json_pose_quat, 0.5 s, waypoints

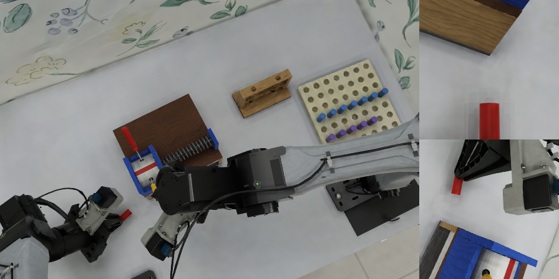R 148 120 177, 32 58 -75, 69 41 60, 6. L 155 235 38, 2 -65 -76, -92 -30 24, 12. Camera 44 70 899, 21 -10 -97, -43 -90 0
{"right": {"position": [0.148, 0.120, 0.177], "rotation": [0.015, 0.416, 0.838, 0.352], "gripper": 0.006}, "left": {"position": [0.155, 0.235, 0.038], "rotation": [0.285, 0.782, -0.517, 0.201], "gripper": 0.012}}

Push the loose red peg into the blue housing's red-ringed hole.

{"right": {"rotation": [0.016, 0.416, 0.838, 0.352], "gripper": 0.000}, "left": {"position": [0.207, 0.226, 0.129], "rotation": [0.314, 0.707, -0.611, 0.169], "gripper": 0.000}}
